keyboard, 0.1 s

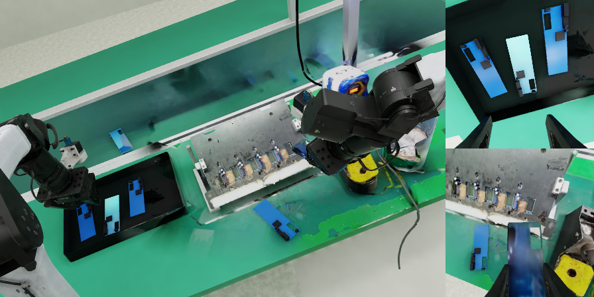R 64 562 476, -39 78 49, 80 2 60, 38. L -464 598 466, 2 100 9, 100 -2 3, 60. Camera 710, -17 72 68, 97 23 0

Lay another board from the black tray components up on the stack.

R> a1 f11 s8 x11 L> a7 f4 w1 q2 x1
